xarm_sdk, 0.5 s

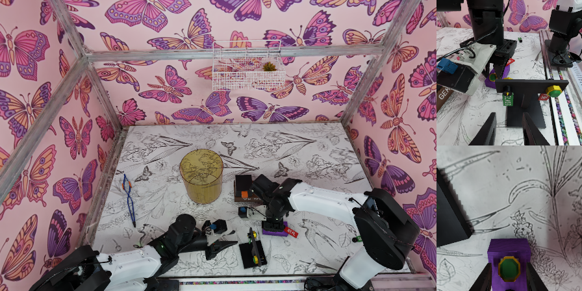R 204 -101 46, 2 8 -100, 99 -12 1, 35. L 136 31 116, 17 -93 -32, -98 -18 0, 29. Camera -117 66 887, 64 0 -77, -2 -100 -2
right.set_servo_cartesian([204.3, -101.1, 46.3, 179.4, -4.7, 83.0])
right.set_gripper_position(323)
left.set_servo_cartesian([136.1, 30.5, 116.3, 179.7, -71.6, -79.4])
left.set_gripper_position(266)

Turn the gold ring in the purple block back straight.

right.set_servo_cartesian([203.8, -99.6, 46.4, 179.6, -5.1, 83.0])
right.set_gripper_position(100)
left.set_servo_cartesian([136.1, 30.5, 116.2, 179.5, -71.5, -79.3])
left.set_gripper_position(275)
